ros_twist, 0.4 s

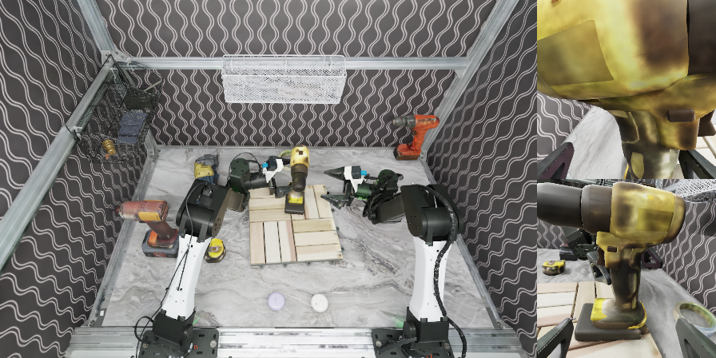R 447 -117 133, 21 98 3, 97 -22 11, 89. L 485 -7 139, 17 -98 5, -95 -18 -25, 89. Camera -134 75 876, 63 0 -78, 0 -100 0

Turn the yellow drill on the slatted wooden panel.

right_twist: {linear: {x: 0.000, y: 0.000, z: 0.000}, angular: {x: 0.00, y: 0.00, z: 0.00}}
right_gripper: {position: 0.090}
left_twist: {linear: {x: -0.022, y: 0.118, z: 0.010}, angular: {x: 0.07, y: 0.21, z: 0.15}}
left_gripper: {position: 0.090}
